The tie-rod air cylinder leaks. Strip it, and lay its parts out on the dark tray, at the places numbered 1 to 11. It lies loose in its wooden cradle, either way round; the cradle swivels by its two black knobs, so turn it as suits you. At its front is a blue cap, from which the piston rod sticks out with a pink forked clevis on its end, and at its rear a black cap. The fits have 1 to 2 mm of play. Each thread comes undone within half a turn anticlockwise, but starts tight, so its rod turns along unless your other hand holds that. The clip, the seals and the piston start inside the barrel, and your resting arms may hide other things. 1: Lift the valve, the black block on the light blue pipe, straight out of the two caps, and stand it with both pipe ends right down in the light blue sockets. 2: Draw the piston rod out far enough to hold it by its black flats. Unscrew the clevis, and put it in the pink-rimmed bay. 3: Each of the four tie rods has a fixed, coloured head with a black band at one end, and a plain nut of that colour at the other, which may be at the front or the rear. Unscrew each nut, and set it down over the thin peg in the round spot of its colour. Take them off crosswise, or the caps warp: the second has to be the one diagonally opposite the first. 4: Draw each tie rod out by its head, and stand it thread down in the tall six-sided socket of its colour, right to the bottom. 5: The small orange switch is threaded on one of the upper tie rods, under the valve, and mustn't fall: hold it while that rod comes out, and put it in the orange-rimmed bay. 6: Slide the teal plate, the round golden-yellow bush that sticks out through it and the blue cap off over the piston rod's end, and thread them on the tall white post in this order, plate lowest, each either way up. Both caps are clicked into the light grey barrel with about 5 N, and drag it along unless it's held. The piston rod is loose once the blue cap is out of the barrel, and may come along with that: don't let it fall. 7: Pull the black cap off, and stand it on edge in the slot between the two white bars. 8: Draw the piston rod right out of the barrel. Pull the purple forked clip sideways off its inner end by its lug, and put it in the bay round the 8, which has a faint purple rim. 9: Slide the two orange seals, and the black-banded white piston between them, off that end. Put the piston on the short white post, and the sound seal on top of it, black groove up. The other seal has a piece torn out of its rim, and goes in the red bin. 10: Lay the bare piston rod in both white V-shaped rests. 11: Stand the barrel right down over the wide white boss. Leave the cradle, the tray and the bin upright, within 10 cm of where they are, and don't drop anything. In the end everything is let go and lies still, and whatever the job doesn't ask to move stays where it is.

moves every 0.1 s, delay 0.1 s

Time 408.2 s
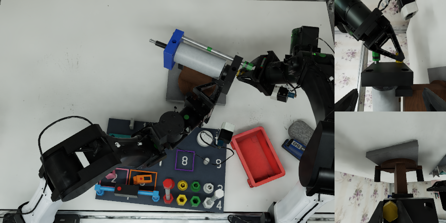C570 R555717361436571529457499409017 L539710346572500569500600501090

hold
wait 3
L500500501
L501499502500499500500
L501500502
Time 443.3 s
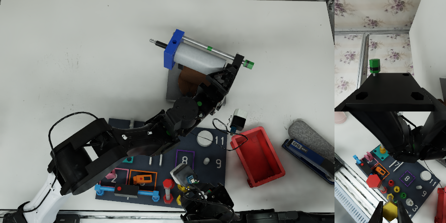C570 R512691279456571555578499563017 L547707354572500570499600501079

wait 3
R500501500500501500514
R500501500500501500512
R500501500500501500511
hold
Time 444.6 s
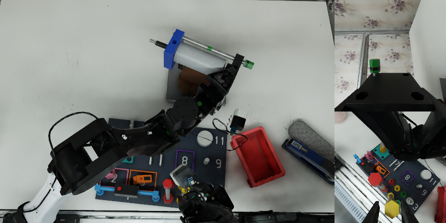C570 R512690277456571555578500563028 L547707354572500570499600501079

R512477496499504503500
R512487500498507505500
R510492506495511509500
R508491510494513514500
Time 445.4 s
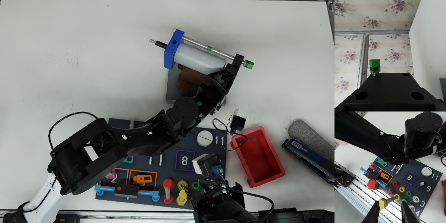C570 R516681280453566558586521546028 L547707354572500570499600501079

R500495526490512521500
R498494526490510522500
R498494526490508522500
R498493526490507523500
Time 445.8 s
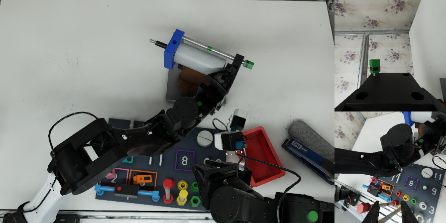C570 R521681292452561563587542525028 L547707354572500570499600501079

R499492526491505523507
R500493527491504523507
R503493527492503523511
R504491527493503524507
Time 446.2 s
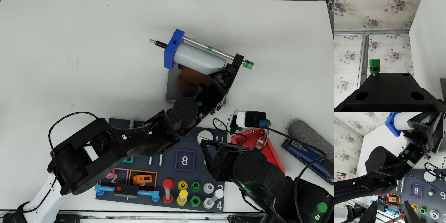C570 R527681304452557566579561504036 L547707354572500570499600501079

R506491525494502524511
R508491525494502524507
R500490514497498519500
R501490514497498519505
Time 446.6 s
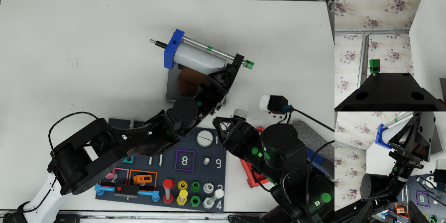C570 R535682315452553570565575488048 L547707354572500570499600501079

R504493517497498519505
R507494517497500516500
R509497518497500516500
R508496518498499518500
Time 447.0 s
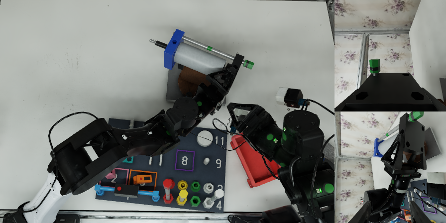C570 R541683321450549571551583479052 L547707354572500570499600501079

R509495516499500516500
R512497519498501517500
R511497520499500518500
R511497518499501516500
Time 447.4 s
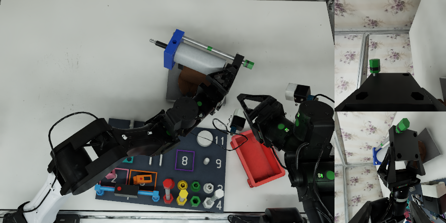C570 R548686328449546572537588470052 L547707354572500570499600501079

R512499520499502516500
R512500522499502517500
R511497520501501515500
R512501524501503516500
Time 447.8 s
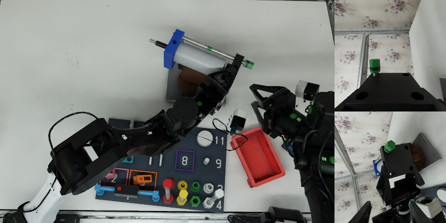C570 R556690335449544574520590461052 L547707354572500570499600501079

R509500524501503517500
R507499522501502515500
R505498522502503514500
R501495520503503512500
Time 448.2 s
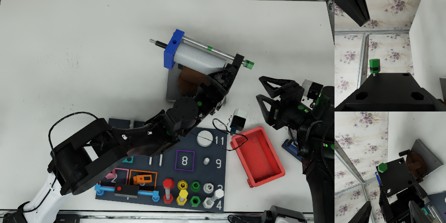C570 R562695342449540576503589455052 L547707354572500570499600501079

R498497519503502512500
R499496517502502510500
R498494513503501508500
R496492510504500506500
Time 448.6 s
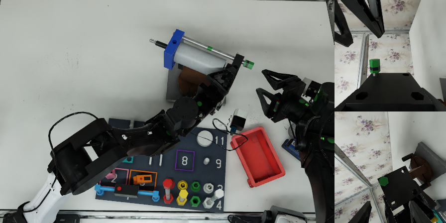C570 R564698348450537578491588453052 L547707354572500570499600501079

R494493509503500506500
R493496509502500506500
R492498509502501505500
R493498509502501505500
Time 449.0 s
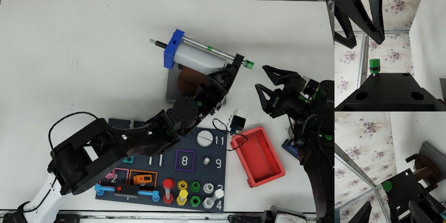C570 R563698350450534580484587453052 L547707354572500570499600501079

R494497508502501504500
R495494506503500503500
R495494503503499502500
R495494501503498501500
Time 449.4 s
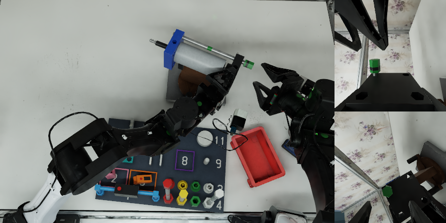C570 R563698352451532581479586453052 L547707354572500570499600501079

R495496501503497500500
R495496500503497500500
R495496500503497500500
R495496500503497500500
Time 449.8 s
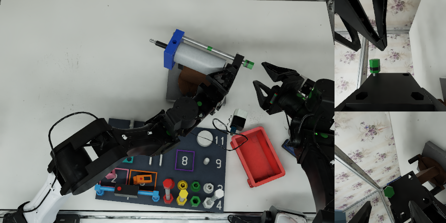C570 R563698353451531581479586454052 L547707354572500570499600501079

R495497499502497500500
R497499499
R498500499
hold
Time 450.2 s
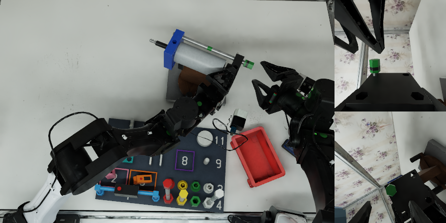C570 R562697353449530581479587455052 L547707354572500570499600501079

hold
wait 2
R500502501
R499504503
R499506504
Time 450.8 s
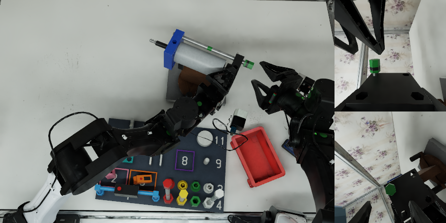C570 R562697353449530581480587455052 L547707354572500570499600501079

R498506504
R498504505
R497502506
R497501508502502499500
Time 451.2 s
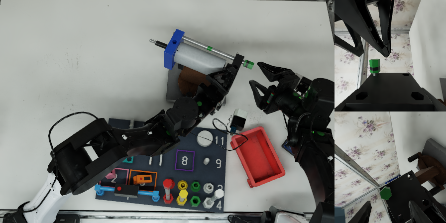C570 R561699354448530580480587454052 L547707354572500570499600501079

R498501508502502499500
R499501509501503499500
R500501509501503499500
R499501509501503500500
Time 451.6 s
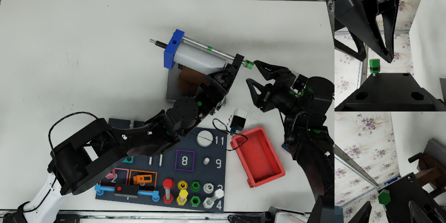C570 R559701355447530580482587455052 L547707354572500570499600501079

R500499510501503500500
R500498510501503500500
R499498510501503500500
R499495511501503500500
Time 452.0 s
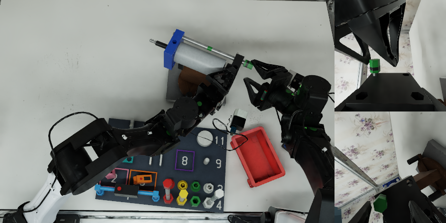C570 R558702357447530579482587455052 L547707354572500570499600501079

R499492511502503500500
R499490512502504500500
R499487513502504500500
R500487512502503501500
